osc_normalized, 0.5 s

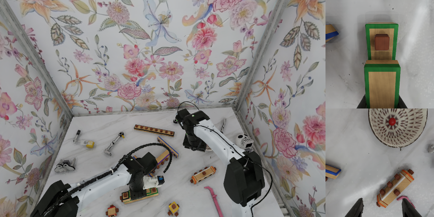R 361 -202 141, 12 -23 -97, -41 -90 17, 49. L 208 80 56, -1 0 -100, -98 -18 1, 31. Camera -60 -28 866, 70 -3 -72, -6 -100 -2

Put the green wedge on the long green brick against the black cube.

[0.000, 0.000, 0.000, 0.000, 0.000, 0.000, -0.04, 0.000, 0.008, -0.042, 0.003, 0.000, -0.001, 1.00]
